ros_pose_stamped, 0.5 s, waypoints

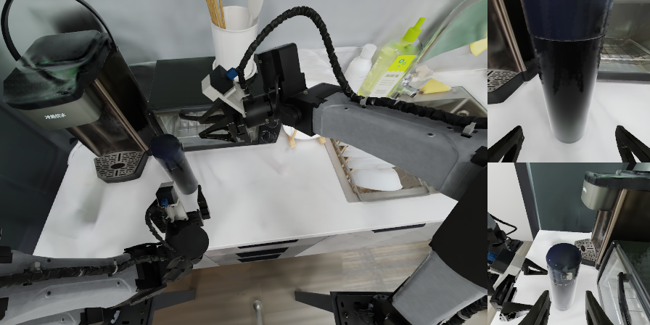R 336 83 244, -15 96 -25, 99 16 4, 36. L 255 163 83, 96 18 -20, 18 -98 0, 92. Camera 54 -5 563, 52 1 -85, 1 -100 -1
right_pose: {position: {x: 0.3356, y: 0.0832, z: 0.2439}, orientation: {x: -0.502, y: -0.612, z: -0.408, w: 0.454}}
right_gripper: {position: 0.0360}
left_pose: {position: {x: 0.2552, y: 0.1634, z: 0.0827}, orientation: {x: -0.770, y: -0.070, z: -0.632, w: 0.056}}
left_gripper: {position: 0.0919}

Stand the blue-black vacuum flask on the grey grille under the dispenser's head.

right_pose: {position: {x: 0.3414, y: 0.0870, z: 0.2282}, orientation: {x: -0.520, y: -0.605, z: -0.397, w: 0.455}}
right_gripper: {position: 0.0356}
left_pose: {position: {x: 0.2801, y: 0.1662, z: 0.0752}, orientation: {x: -0.756, y: -0.064, z: -0.650, w: 0.043}}
left_gripper: {position: 0.0932}
